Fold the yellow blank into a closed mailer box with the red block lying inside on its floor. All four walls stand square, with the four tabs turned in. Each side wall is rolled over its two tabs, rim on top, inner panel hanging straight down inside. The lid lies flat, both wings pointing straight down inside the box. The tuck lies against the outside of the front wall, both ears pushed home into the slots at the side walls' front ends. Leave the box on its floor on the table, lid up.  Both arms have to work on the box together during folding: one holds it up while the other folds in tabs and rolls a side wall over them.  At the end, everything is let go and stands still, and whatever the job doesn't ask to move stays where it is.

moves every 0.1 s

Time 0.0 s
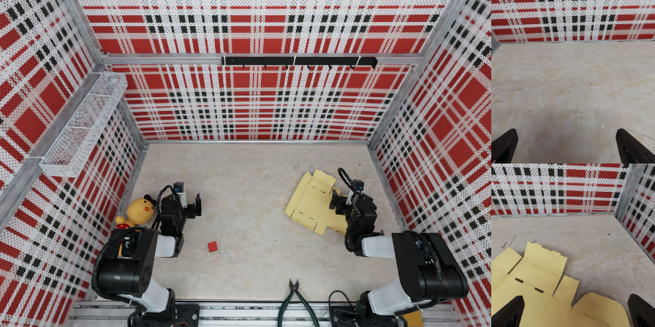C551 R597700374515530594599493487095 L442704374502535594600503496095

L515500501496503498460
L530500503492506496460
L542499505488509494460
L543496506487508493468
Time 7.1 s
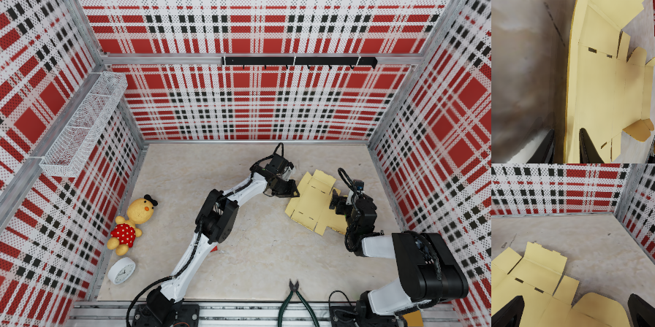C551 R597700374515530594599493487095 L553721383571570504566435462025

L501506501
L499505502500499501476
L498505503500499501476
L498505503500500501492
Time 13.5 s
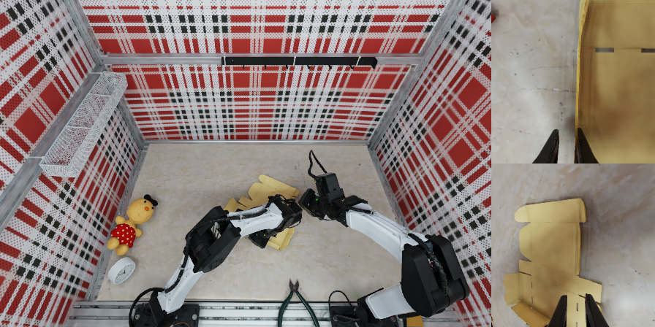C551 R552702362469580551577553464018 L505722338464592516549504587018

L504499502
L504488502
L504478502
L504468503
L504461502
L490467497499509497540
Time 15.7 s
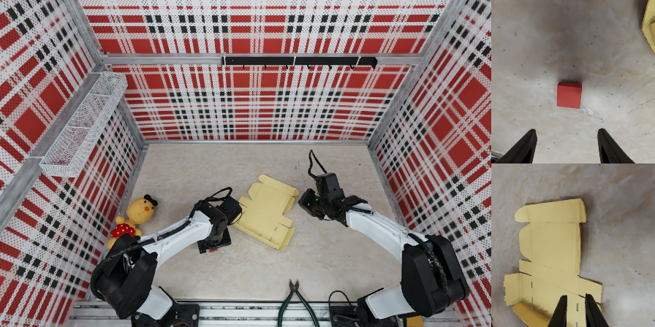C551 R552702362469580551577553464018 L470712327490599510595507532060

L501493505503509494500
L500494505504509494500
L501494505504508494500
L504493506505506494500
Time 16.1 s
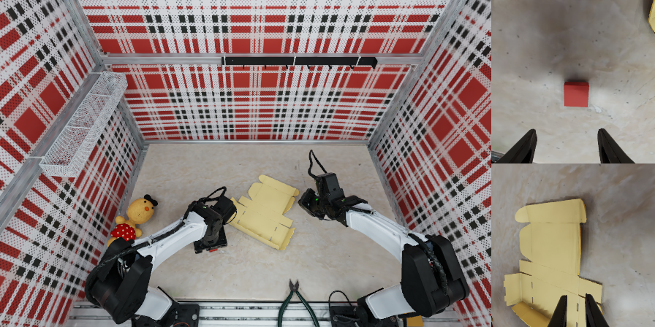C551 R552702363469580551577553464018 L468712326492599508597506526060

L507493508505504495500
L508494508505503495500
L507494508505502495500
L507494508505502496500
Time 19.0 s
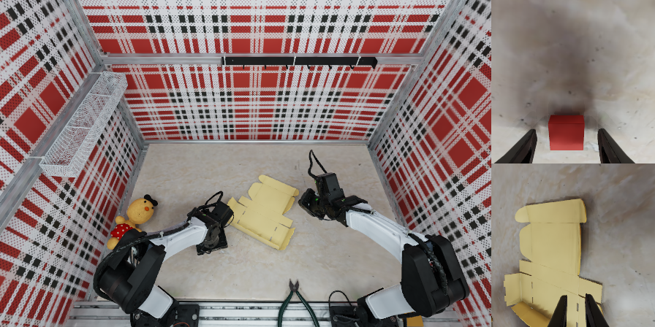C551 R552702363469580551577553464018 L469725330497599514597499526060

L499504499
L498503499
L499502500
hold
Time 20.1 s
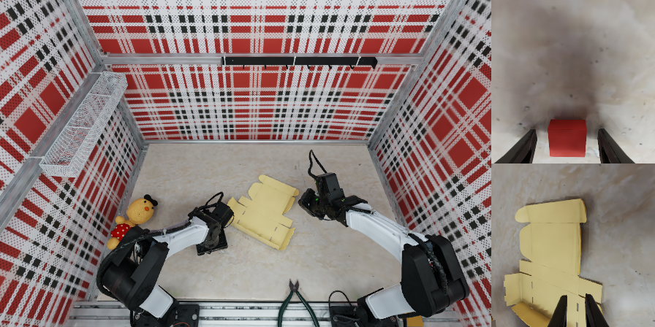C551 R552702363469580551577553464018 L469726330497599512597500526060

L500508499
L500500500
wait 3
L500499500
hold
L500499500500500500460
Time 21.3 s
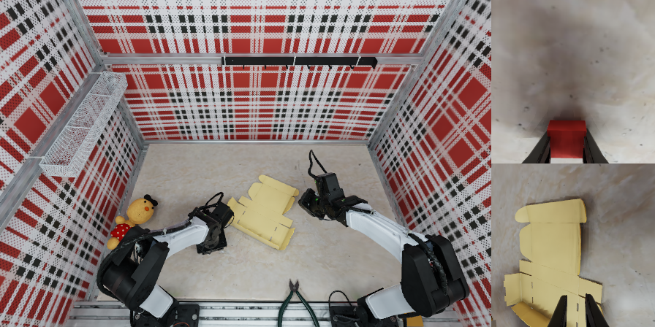C551 R552702363469580551577553464018 L469726330497599512597500526030

L500499500500500500472
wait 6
L504478502
L507457504
L521447512
L532448514
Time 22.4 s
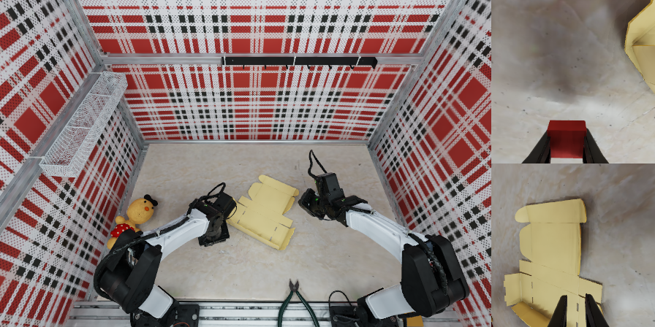C551 R552702363469580551577553464018 L473714335498599515596497526030

L533470510498507501490
L528491506496514504490
L523504504495519505490
L526504507497524503490
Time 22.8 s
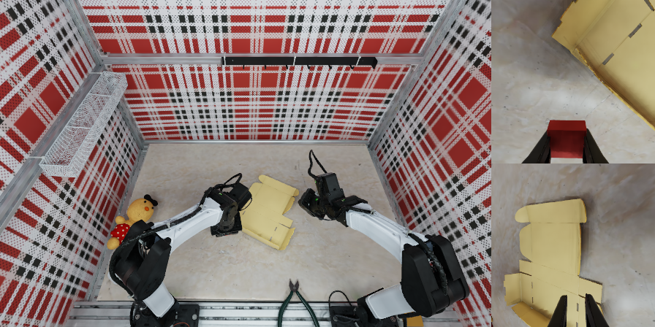C551 R552702363469580551577553464018 L483709339498599513599500515030

L531500512499526501490
L534498514500528500490
L535499514500528500490
L534501513500528500490
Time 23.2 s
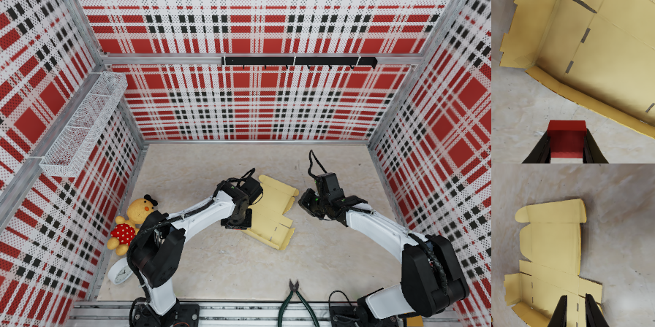C551 R552702363469580551577553464018 L493708344501599513600500490030

L534501513500528500490
L534501513499529500490
L535501513499529500490
L535501513499529500490
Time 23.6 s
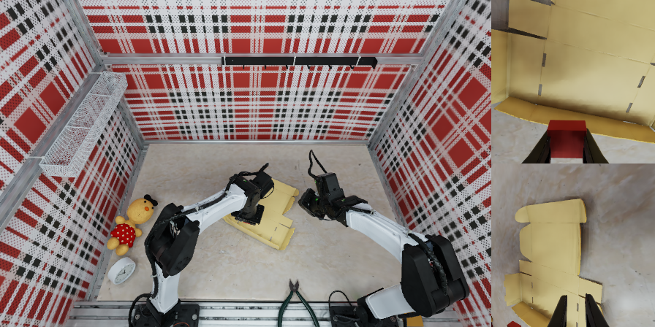C551 R552702363469580551577553464018 L504708350505599513594500466030

L532513510499522500490
L527522507499514500490
L522526504499508501490
L517525504500505499490
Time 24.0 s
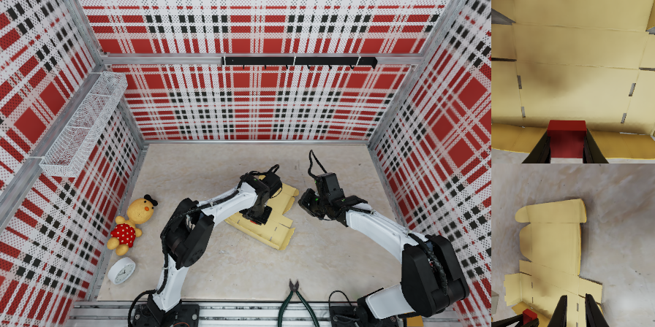C551 R552702363469580551577553464018 L509714352504599509589501454030

L514520505502504498490
L511517504503503497490
L508515501502502498490
L506517499
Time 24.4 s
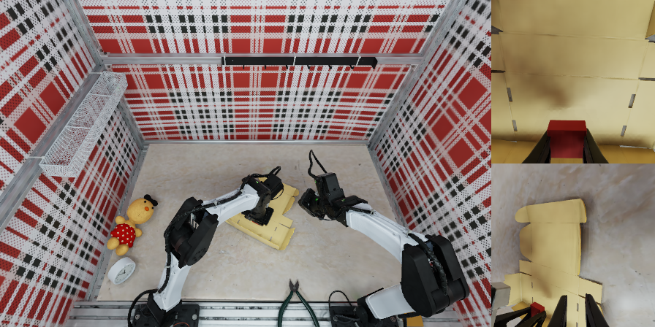C551 R552702363469580551577553464018 L511717353506599511588500453030

L506516499
L506518499
L505519498
L505519497
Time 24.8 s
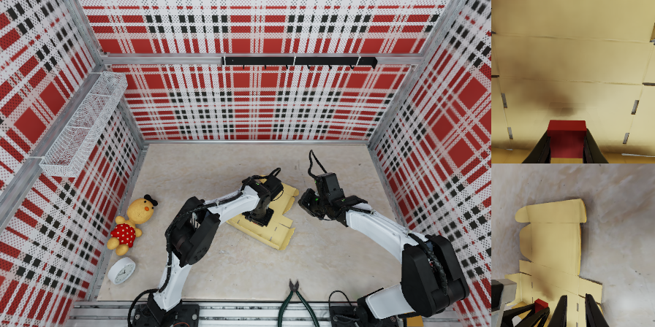C551 R552702363469580551577553464018 L512720353506599511588500453030

L504518497
L505515498
L505512498
L505510498
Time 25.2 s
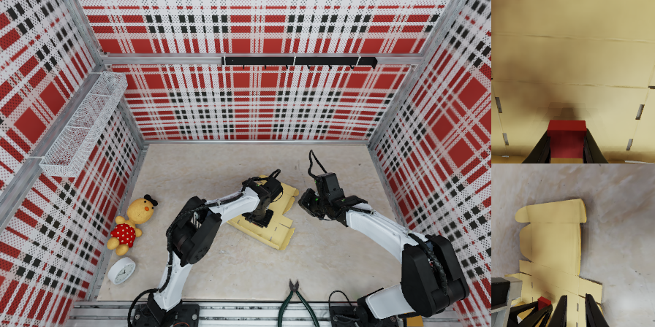C551 R552702363469580551577553464018 L512722353506599512588500453030

L504509497
L504509497
L504509497
L503508497
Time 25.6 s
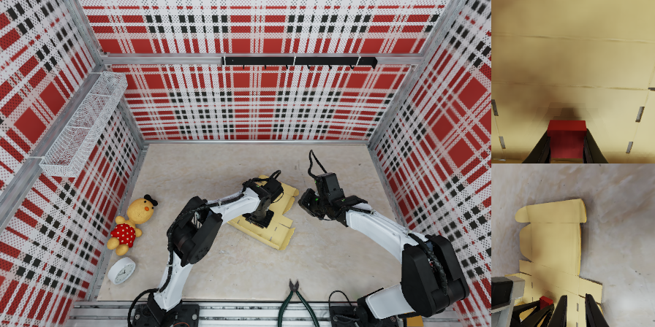C551 R552702363469580551577553464018 L512723353506599512588500453030

L502506498
L501502499
hold
hold
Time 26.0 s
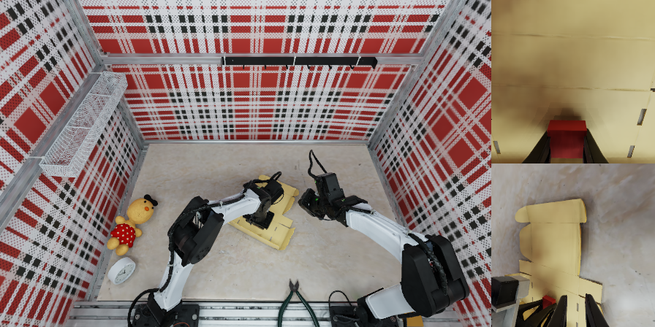C551 R552702363469580551577553464018 L512724353506599512588500452030

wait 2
L500503500
L500506500
L500509500
L500510500
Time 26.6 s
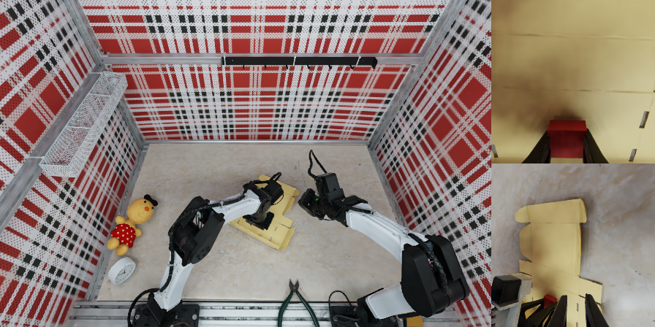C551 R552702363469580551577553464018 L512725353506599512588500452030

L500511500
L500511500
L500500500
L500500500
L500499500
hold
L500497501
L500496501
L500496501
L500496501
L500496501500500500517
L500496501500500500517
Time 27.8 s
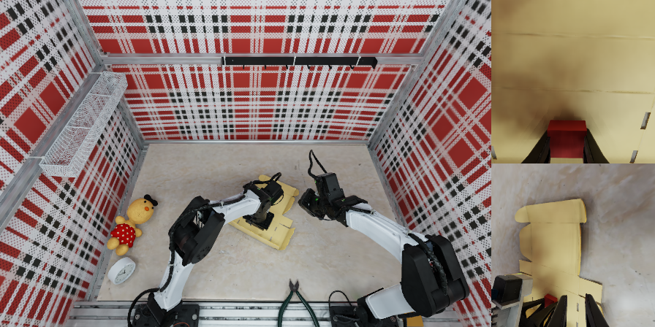C551 R552702363469580551577553464018 L512726353506599512588500452038

L500496501500500500516
L500496501
L501496501
L501497501
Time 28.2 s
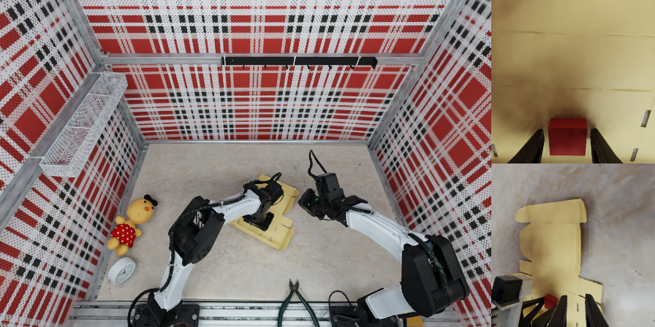C551 R552702363469580551577553464018 L512725352506599511587500451046

L501497501
L501498501
hold
L500483501
L500468501
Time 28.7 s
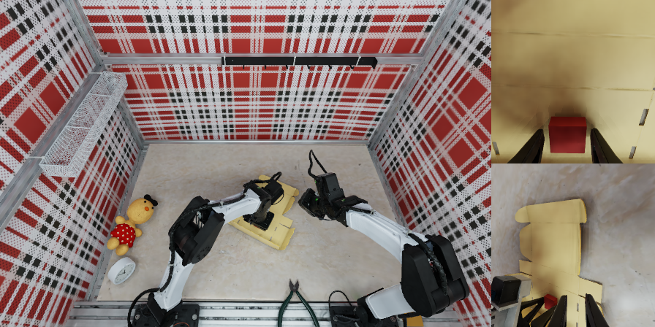C551 R552702363469580551577553464018 L512724353506599511587501451046

L500470501
L497478501499493498460
L492487500495486498460
L491492502493480497475
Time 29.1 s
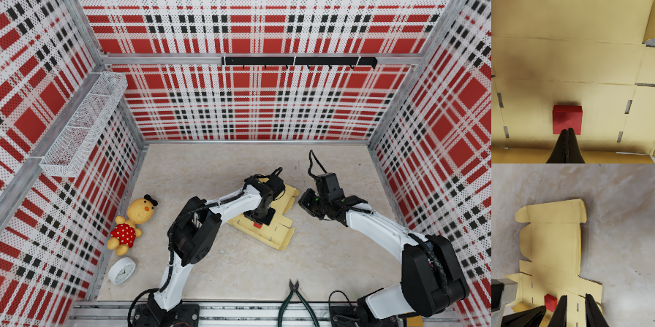C551 R552702363469580551577553464018 L513718353506599510590499456002

L489493506492475497500
R498512507497499503500 L488498506491473497500
R496523515495498505500 L488502503490473498500
R493533521492497507500 L488507501488473499500
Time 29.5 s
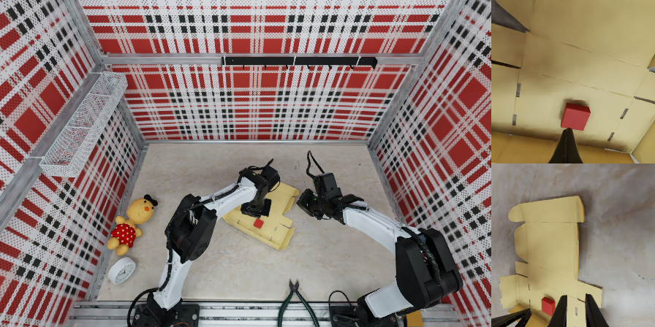C551 R551708364467582547576552461018 L510715356509599506597493478000

R493533524493496508500 L489509501488473499500
R493517518497496507500 L489508502488473499500
R494502511501496506500 L488507502488472498500
R495493506503496504500 L489506502488472498500
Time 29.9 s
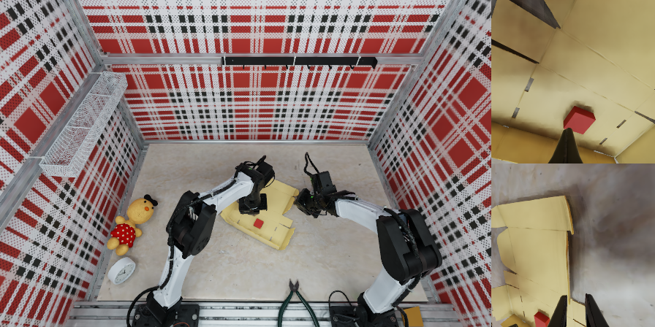C551 R550716369463583541574553458018 L508715358511599499599489504000

R496493505503497503500 L489506502488472498500
R495501508502498502500 L492517500490480499500
R493507510502498501500 L495526498492487500500
R493510509 L497528496494493501500
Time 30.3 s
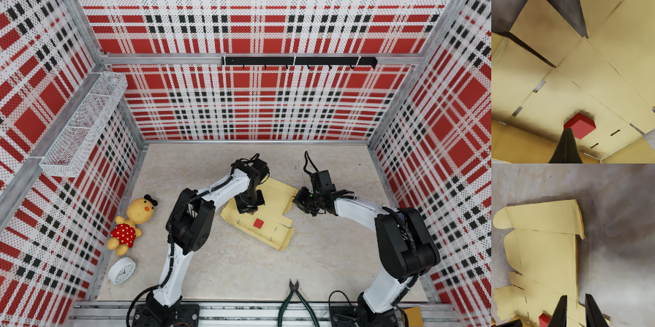C551 R549716371462582542573555460018 L506717360514599495597488522000

R493514508 L497528495496496501500
R493513507 L497524496497497501500
R492511508 L497521497497497501500
R492510506 L498519498498497501500
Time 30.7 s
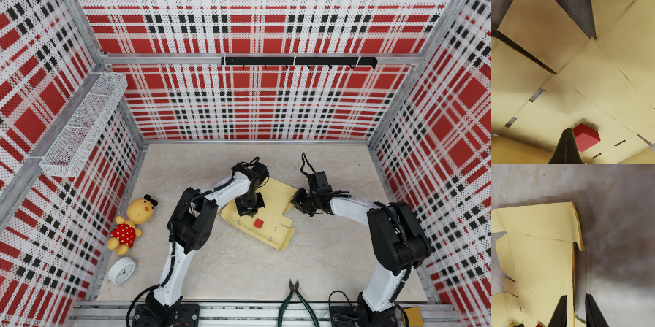C551 R548720373461582542574555460018 L506721360514599495597488523000

R494505505 L497518497497497501500
R496503503 L496519496497498502500
R497501502 L496520496497498502500
R498502501 L495522495497498502500
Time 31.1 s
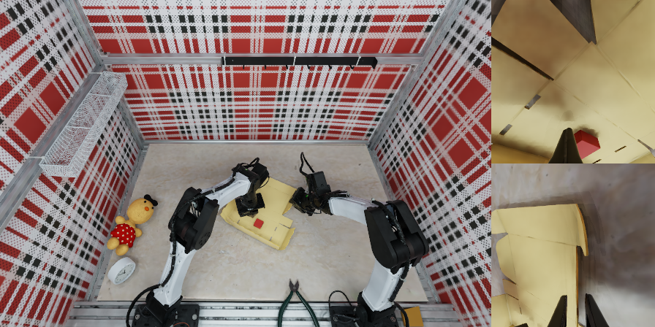C551 R547721374461582543574555461018 L506723360514599495596487523000

R498502500 L495522495497498502500
R498502500 L495520495497498502500
R498502500499500501482 L496516496497498502500
R498502500499500501482 L496514496497498502500
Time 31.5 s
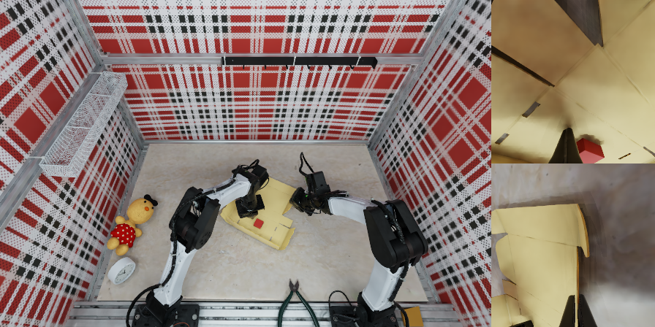C551 R547721374461582542574555461003 L506725360514599494596488523000

R499501500499500500495 L495513496497498502500
L495512496497498502500
L496512496497498502500
L496511496498498502500
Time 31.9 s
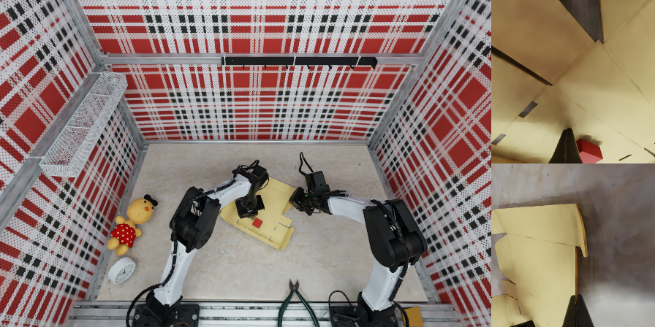C551 R547721374461582542574555461001 L506726360514599494596488524000

L496510496498498501500
L496510496
L496510496
L496510496
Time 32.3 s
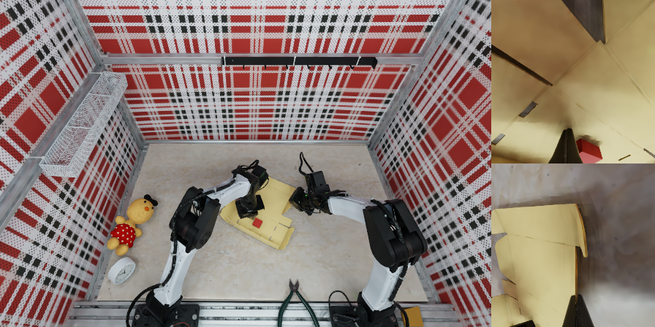C551 R547721374461582542574555461001 L506726360514599494596488525000

L496510496
L496510496
L496510496
L496510496
L496510496
L496510496
L496510496
L496510496
R500495499 L496510496
R500490499500500501499 L496510496
R499486497 L496510496
R498481495 L496510496
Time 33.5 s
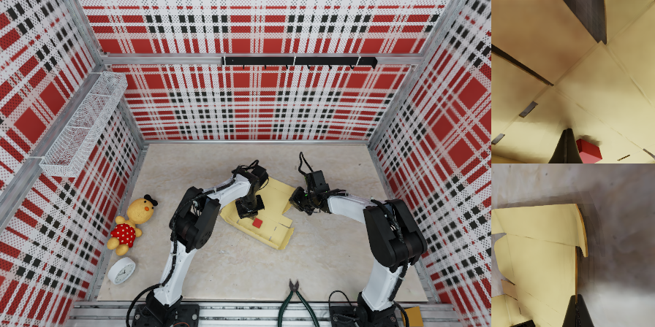C551 R547721374462583541574554460001 L506726360515599494596487525000

R496477492500500502499 L496510496
R494474490 L496510496
R491473488501498503499 L496510496
R489474486501498503499 L495510497
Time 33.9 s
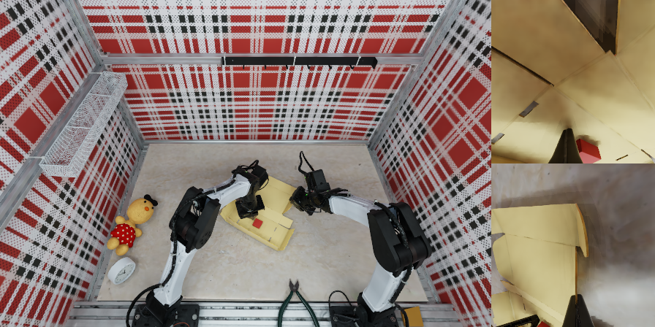C551 R547718372463583541574553458001 L506726359515599493596487525000

R488478484501498503499 L495510497
R487482483500497503499 L495510497
R487486483500497504499 L495510497
R487490483500497504499 L495510497
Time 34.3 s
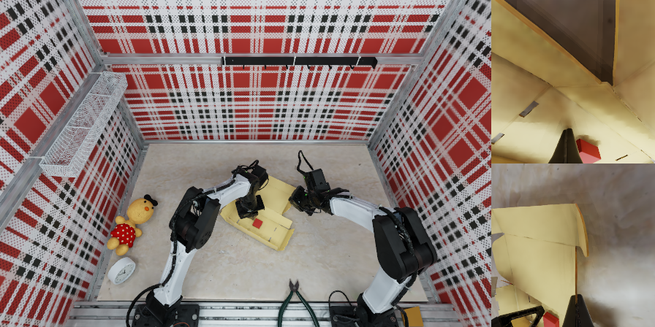C551 R545714370464583542574553458001 L506726359515599493596487525000

R487492483500497505499 L495510497
R487493482499497505499 L495509497
R487495482499497505499 L496509497
R488497484499497504499 L495509497
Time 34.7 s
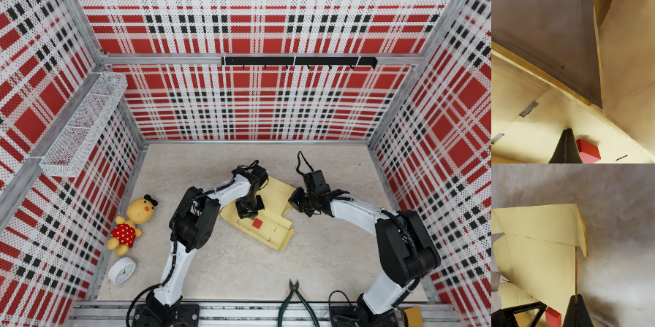C551 R545713368464583543574553459001 L506726359515599493596487525000

R488498485499497504499 L496509497
R489498487499497504499 L496509497
R489499487498497504499 L496510497
R489499488498497504499 L496510497
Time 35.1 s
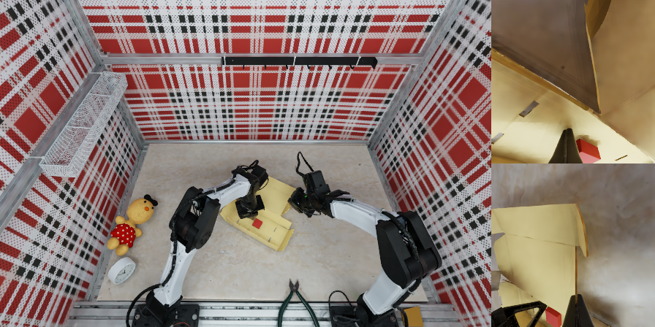C551 R544712368464583543574553458001 L506726359515599493596487525000

R489499488498497504499 L496509497
R490499489499497504499 L496510497
R491500490499497504499 L496509497
R491500490499496504499 L496509497
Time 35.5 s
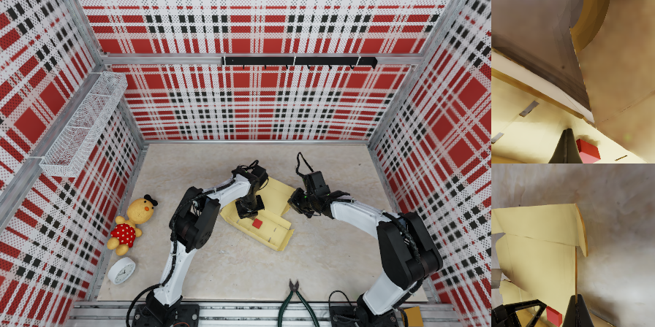C551 R544712367464583543573554458001 L506726359515599493596487525000

R491500491498496504499 L496509497
R491500492498496503499 L496509497
R492500492498496503499 L496509497
R492500492498496503499 L496510497
R490500490498496503499 L496509497
R489500487498495503499 L496509497
R489500487498494503499 L496509497
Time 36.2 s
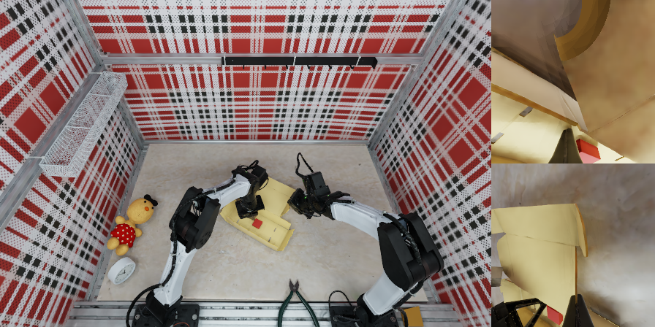C551 R543712366463582543573554458001 L506726359515599493596487525000

R488500485498494503499 L496509497
R488501485499493503499 L496509497
R488501485499493503499 L496509497
R490501488499493503499 L496509497
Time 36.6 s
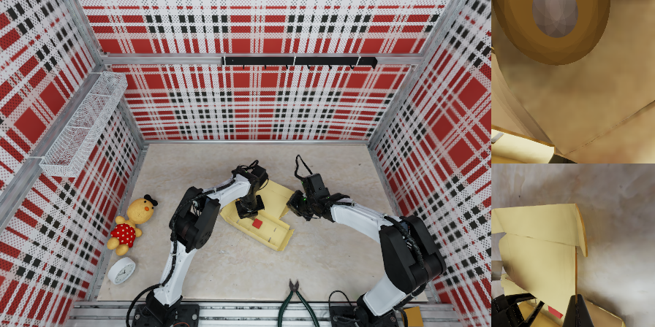C551 R542712364462582542572555458001 L506726359515599493596487525000

R492501492500493502499 L496509497
R493501494500493501499 L496510497
R494500495501493501499 L496509497
R494500495501494501499 L496509497
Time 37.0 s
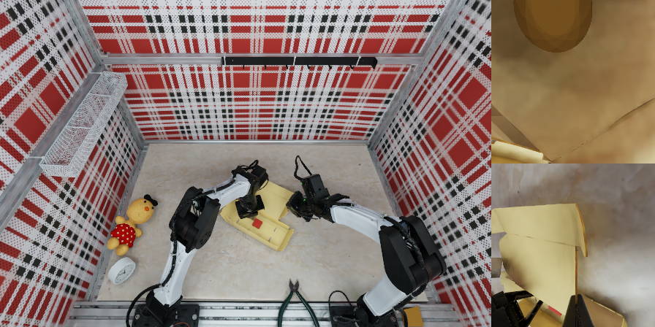C551 R541712363461582541572555458001 L506726359515599493596487526000

R495500496501494501499 L496510497
R495500496501494501499 L496509497
R495500496500495501499 L496510497
R496501495499496501499 L496510497
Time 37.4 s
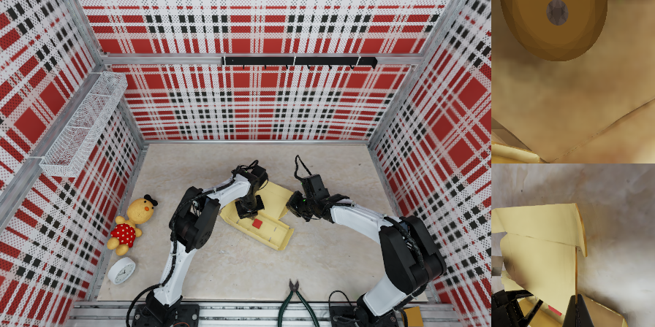C551 R541711363460582542573556461001 L506726359515599493596487526000

R497501495499497501499 L497510497
R497501495499497501499 L497510498
R497501495498497500499 L497509498
R497501495498497500499 L497509498
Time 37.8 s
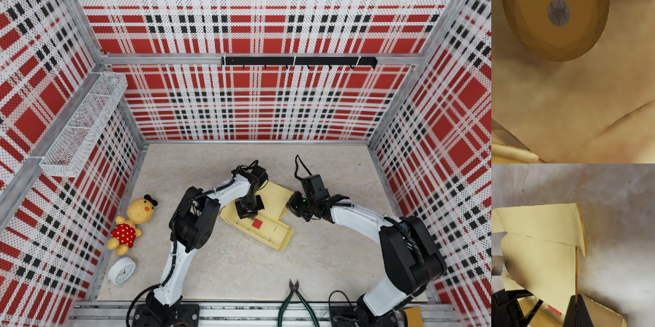C551 R541711363460581542573556461001 L506726359515599493596487526000

R497501495498497500499 L497509498
R497501495498498500499 L497494498
R497501495498498501499 L497478498
R498501495498498501499 L497464498
R500502497 L500450503
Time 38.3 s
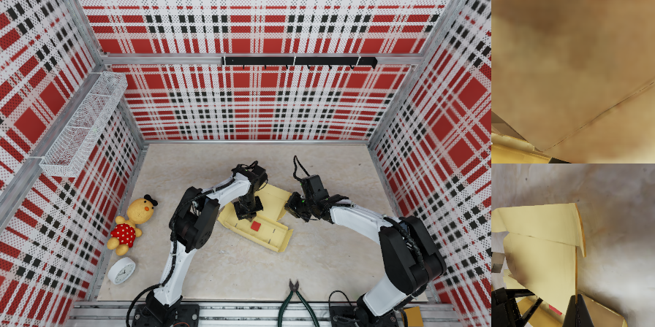C551 R539711362456581539574557465001 L504723356511599487596493527000

R505502500498503499499 L496452508506508496500
R507502503499505498499 L488459506507515494500
R508501505500505498499 L479467503507521493500
R508500508501506498499 L474470502507524492500
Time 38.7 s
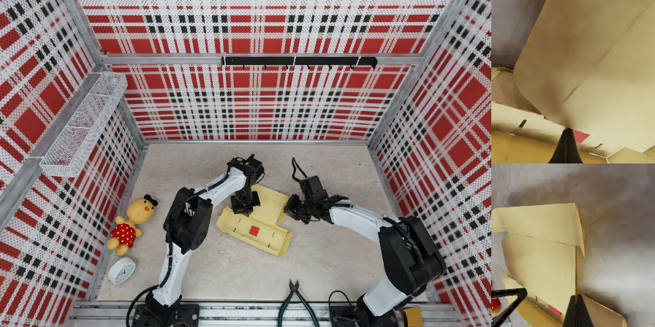C551 R538712359454582535575556465001 L500716357513599488598489516000

R509499511503507498499 L473473499507527492500
R509498512503507498499 L475474497507529492500
R507498511503506498499 L477474496507529491500
R506498510503504498499 L478474495507530491500
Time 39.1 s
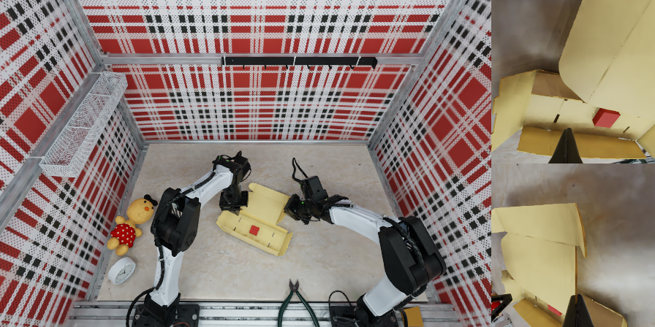C551 R538712359455582535574556463001 L491712357516598488598483492000

R505498509503503498499 L478475495506528491500
R504498508503503499499 L481476494506526492500
R504498507503502499499 L484477494505522493500
R503499505 L491480493504517494500
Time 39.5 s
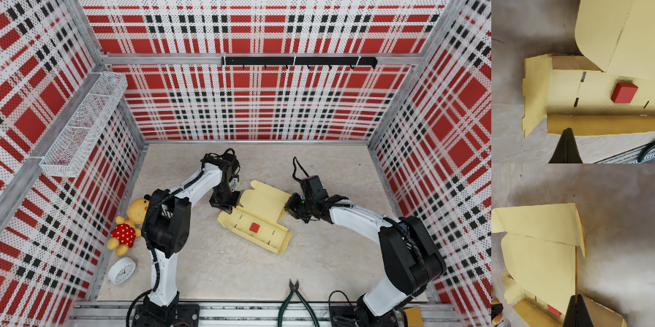C551 R539712361457582539574556463001 L485710357519597487593478471000

R501499502 L493481494504514495500
L493482494503512495500
R499500498 L492481494503512495500
R499500498 L491480494503511495500
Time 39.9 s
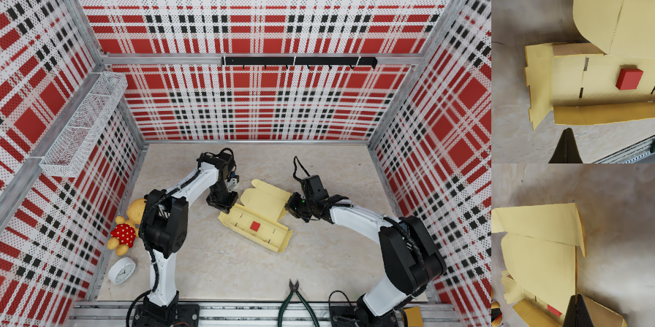C551 R539712362458582540574556462001 L483709357520597485589476462000

R499500498 L491480494503511495500
R499500498 L492481493503511496500
L495482494503508496500
L498483494503506497500
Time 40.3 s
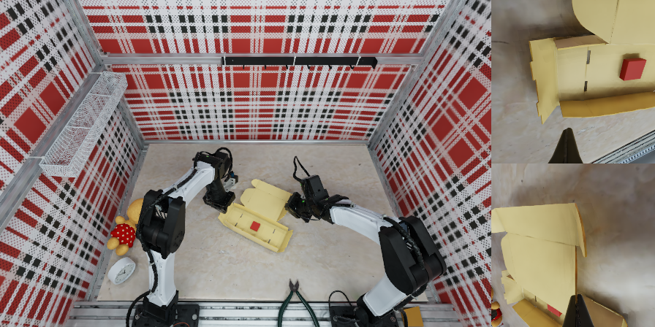C551 R539712362458582540574556462001 L480708356520597485586475455000

L500484495503504497500
L500484495503503497500
L500484496502502497500
L500484496502502497500
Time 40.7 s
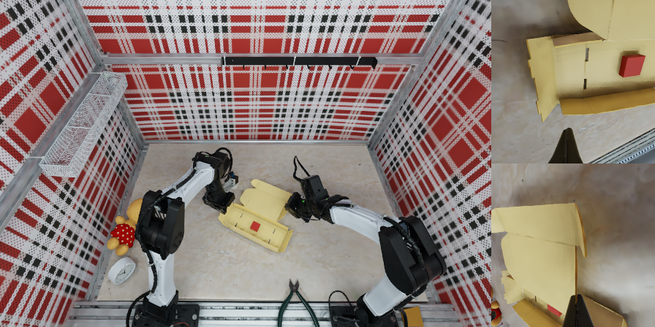C551 R539712362458582540574556463001 L480707356521597485585475453000

L501486497502501497500
L501491499
L500496500
hold
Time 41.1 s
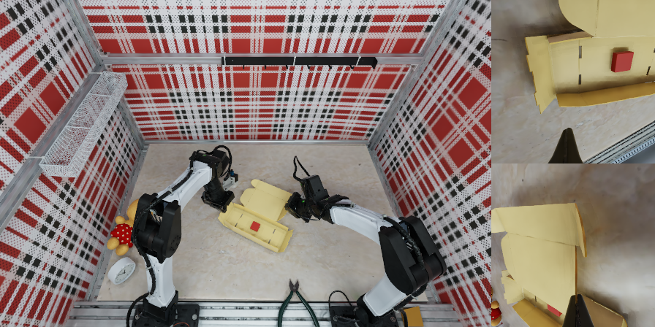C551 R539712362458582540574556463001 L480703355523596486584473452000

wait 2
L501502501
L501502501
L501501501
hold
